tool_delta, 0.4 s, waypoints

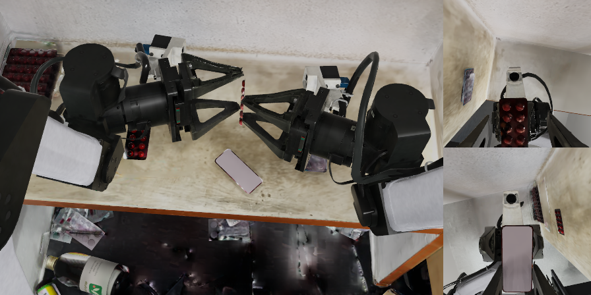R 36 574 325, -91 8 40, -1 98 -21, 30. L 9 573 354, 97 7 25, 2 -98 18, 60. Camera 700, 0 90 43, 100 1 0

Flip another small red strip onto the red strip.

R499498500501500499470 L497495509500501498501
